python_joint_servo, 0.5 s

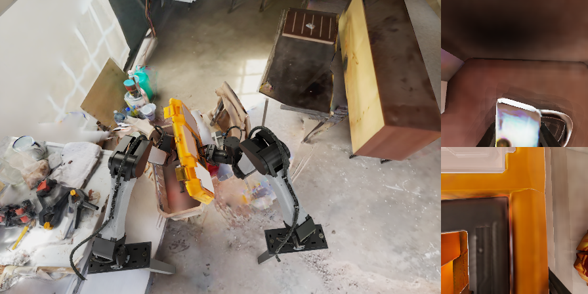R joints 28 137 53 65 -38 69, 385 19 12, 36 90 -25, 7 -29 -95, 52. L joints -21 150 79 14 -11 -30, 490 158 -153, 56 -1 -83, 17 -98 13, 36. Camera -113 -45 916, 50 -3 -87, -9 -100 -2
right.servo_j([0.497, 2.384, 0.929, 1.138, -0.666, 1.198])
right.gripper.move(0.052)
left.servo_j([-0.365, 2.623, 1.371, 0.249, -0.190, -0.520])
left.gripper.move(0.036)

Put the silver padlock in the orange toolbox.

right.gripper.move(0.011)
left.servo_j([-0.374, 2.642, 1.389, 0.265, -0.215, -0.515])
left.gripper.move(0.029)
